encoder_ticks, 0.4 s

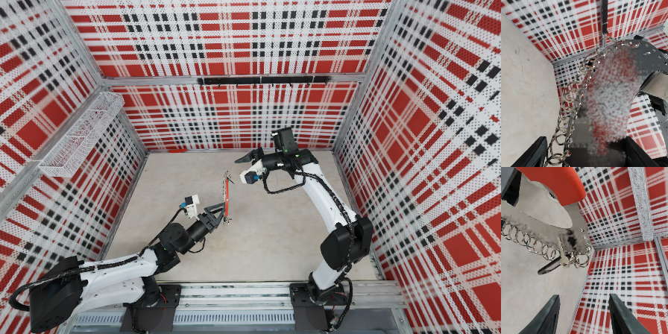R joints 21 94 97 -43 -53 -100, 341 -30 338, 13 91 -40, 48 29 83, 49. L joints -53 62 18 48 -8 -71, 233 35 243, 70 -71 6, -26 -18 95, 71. Camera -121 -71 894, 64 1 -77, 0 -100 -2
2285,3120,3149,1554,1448,912,49,1444,2759,2256,2594,1956,1240,71

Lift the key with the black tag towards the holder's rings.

2262,3111,3163,1511,1429,886,50,1444,2759,2256,2596,1956,1240,40
